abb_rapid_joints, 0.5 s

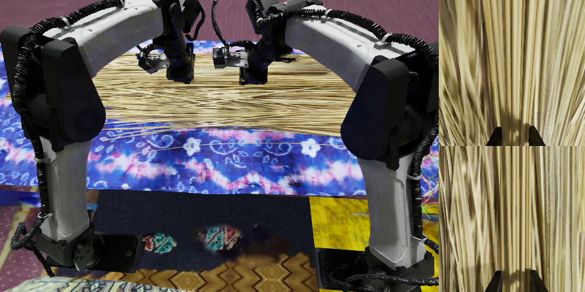R joints 27 139 125 -54 -12 -64, 482 -25 66, 22 35 -91, 97 0 24, 25. L joints -21 134 118 -62 -4 -111, 481 142 63, 24 -1 -97, 97 1 24, 23. Camera 37 0 542, 42 5 -91, 7 -100 -3
T_ROB_R: MoveAbsJ [27.2,139.3,125.1,-54.5,-12.0,-63.5], vmax, fine, tool0;
T_ROB_R: g_MoveTo 24.8;
T_ROB_L: MoveAbsJ [-20.5,134.1,118.4,-61.6,-4.3,-110.5], vmax, fine, tool0;
T_ROB_L: g_MoveTo 23.4;

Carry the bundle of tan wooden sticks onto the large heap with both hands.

T_ROB_R: MoveAbsJ [27.0,139.7,126.3,-55.7,-13.2,-63.2], vmax, fine, tool0;
T_ROB_R: g_MoveTo 0.0;
T_ROB_L: MoveAbsJ [-20.6,133.9,118.3,-62.2,-4.8,-110.5], vmax, fine, tool0;
T_ROB_L: g_MoveTo 0.0;
